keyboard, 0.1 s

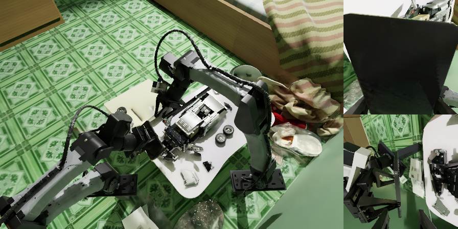R -59 650 388, -53 70 -47, 65 70 31, 37. L -105 705 300, 60 74 31, 65 -67 36, 77. Camera 1121, -2 86 51, 100 3 0

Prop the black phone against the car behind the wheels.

R> x1 L> x41
